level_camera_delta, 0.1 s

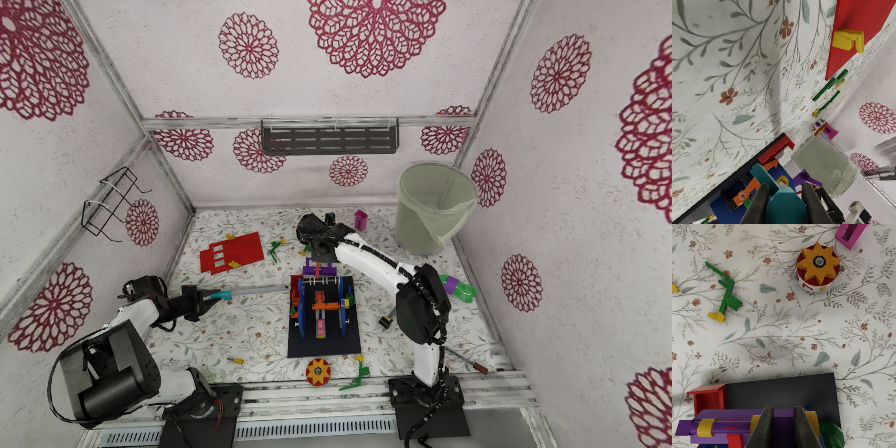R -17 716 493, 1 86 51, 100 1 -4, 14. L -379 787 379, 56 59 59, -8 -67 74, 20. Camera 884, 0 76 65, 100 0 0

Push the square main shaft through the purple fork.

R500500500500500500486 L505496514506505498480
